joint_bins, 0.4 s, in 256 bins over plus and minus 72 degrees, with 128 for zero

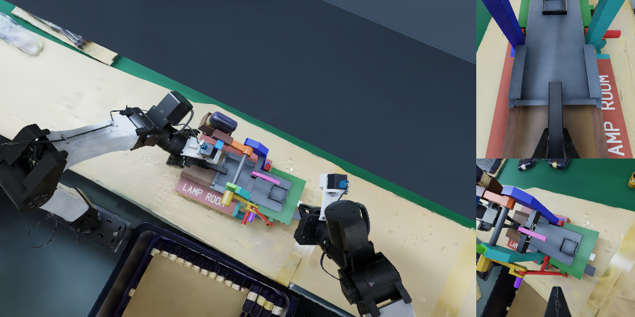R joints 48 78 68 -38 -6 31, 238 -91 217, 36 57 -74, 42 -80 -42, 0. L joints -21 92 48 -24 40 57, 264 168 68, 4 -70 -71, -100 -7 1, 14. Camera 64 -26 1053, 24 12 -96, 45 -89 0

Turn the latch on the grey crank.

111 98 93 149 107 86 0 128 128 128 128 128 128 0
